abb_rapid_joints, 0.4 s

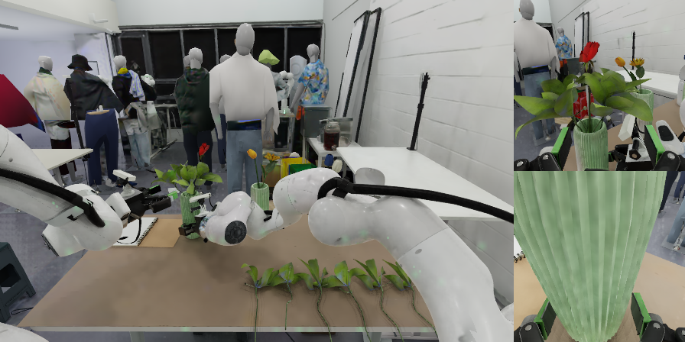R joints 30 60 20 -60 -139 167 127, 668 234 48, 75 56 -35, 60 -80 -1, 83. L joints -14 -18 13 -154 -138 123 157, 551 271 241, 80 -59 6, -59 -81 0, 82. Camera -304 -32 606, 94 1 -33, 1 -100 -1
T_ROB_R: MoveAbsJ [30.2,59.8,19.5,-59.8,-138.6,167.0,126.6], vmax, fine, tool0;
T_ROB_R: g_MoveTo 83.2;
T_ROB_L: MoveAbsJ [-14.2,-18.3,12.5,-154.0,-138.0,123.2,157.2], vmax, fine, tool0;
T_ROB_L: g_MoveTo 82.5;

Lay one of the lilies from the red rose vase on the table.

T_ROB_R: MoveAbsJ [31.1,63.3,18.8,-54.4,-134.3,168.7,121.9], vmax, fine, tool0;
T_ROB_R: g_MoveTo 43.4;
T_ROB_L: g_MoveTo 83.2;
